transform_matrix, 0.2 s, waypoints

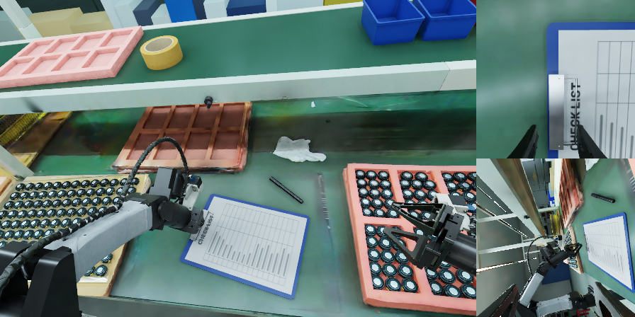R 262 -192 211, 56 82 -12, -15 -5 -99, 77. L 322 272 49, 36 -8 -93, -22 -98 0, 41. Camera -1 5 708, 63 19 -75, 12 -98 -15
right matrix: 0.817 -0.147 0.557 0.262 -0.569 -0.048 0.821 -0.192 -0.094 -0.988 -0.123 0.211; gripper: 0.077
left matrix: 0.906 -0.218 0.362 0.322 -0.204 -0.976 -0.077 0.272 0.370 -0.004 -0.929 0.049; gripper: 0.041

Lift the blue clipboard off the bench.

right matrix: 0.836 0.014 0.548 0.256 -0.546 -0.063 0.835 -0.189 0.047 -0.998 -0.045 0.244; gripper: 0.078
